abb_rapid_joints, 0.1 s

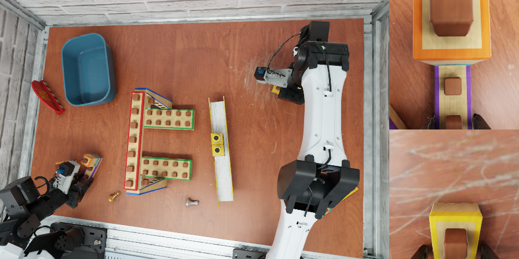R joints -4 154 144 -79 1 -79, 510 -346 13, 0 0 -100, 96 -28 0, 51. L joints 17 54 13 -25 19 36, 188 302 19, 45 -19 -87, -39 -92 0, 34. Camera 318 -181 696, 9 17 -98, 7 -98 -17
T_ROB_R: MoveAbsJ [-4.5,154.3,143.8,-78.8,0.6,-78.7], vmax, fine, tool0;
T_ROB_R: g_MoveTo 50.7;
T_ROB_L: MoveAbsJ [17.3,53.8,12.6,-25.1,18.5,36.1], vmax, fine, tool0;
T_ROB_L: g_MoveTo 34.2;

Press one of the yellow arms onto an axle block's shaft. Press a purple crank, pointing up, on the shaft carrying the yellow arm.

T_ROB_R: MoveAbsJ [-4.5,153.8,143.2,-78.2,0.4,-78.7], vmax, fine, tool0;
T_ROB_R: g_MoveTo 8.8;
T_ROB_L: g_MoveTo 0.0;
